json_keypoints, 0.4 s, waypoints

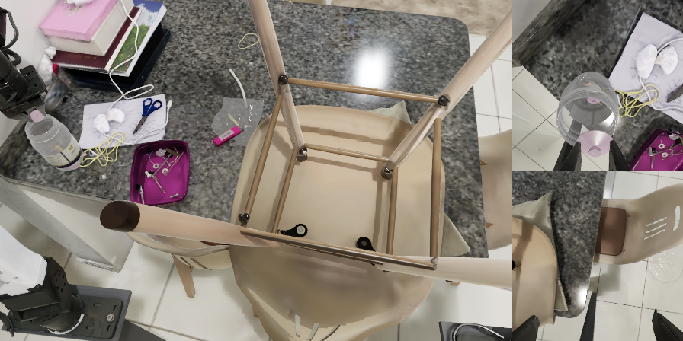R 276 -438 315, 50 2 -87, 2 -100 -1, 92. L 344 523 174, 17 14 -97, 64 -77 0, 21. Camera -93 -4 707, 53 10 -84, 11 -99 -5
{"right": {"points": [216.5, -440.7, 419.6, 275.1, -382.4, 316.2, 277.0, -494.2, 314.7]}, "left": {"points": [322.7, 506.2, 291.3, 356.8, 507.5, 174.5, 330.3, 539.0, 174.3]}}

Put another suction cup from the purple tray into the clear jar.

{"right": {"points": [216.4, -440.7, 419.7, 275.1, -382.4, 316.4, 277.1, -494.1, 314.8]}, "left": {"points": [324.4, 511.5, 276.3, 352.3, 511.9, 158.2, 329.0, 540.1, 158.4]}}
